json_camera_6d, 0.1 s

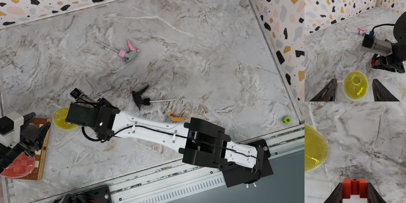R -205 32 725, -36 -14 92, 67 -73 15, 36. L -334 58 577, 45 -68 57, 87 49 -11, 53. Camera 764, 0 -18 -98
{"right": {"position": [-0.205, 0.032, 0.725], "rotation": [-0.652, -0.668, -0.357, 0.667, -0.730, 0.149], "gripper": 0.036}, "left": {"position": [-0.334, 0.058, 0.577], "rotation": [0.206, -0.546, -0.812, 0.868, 0.486, -0.106], "gripper": 0.053}}

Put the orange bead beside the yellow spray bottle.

{"right": {"position": [-0.209, 0.032, 0.745], "rotation": [-0.642, -0.670, -0.374, 0.680, -0.722, 0.128], "gripper": 0.029}, "left": {"position": [-0.334, 0.058, 0.577], "rotation": [0.207, -0.546, -0.812, 0.868, 0.486, -0.106], "gripper": 0.053}}
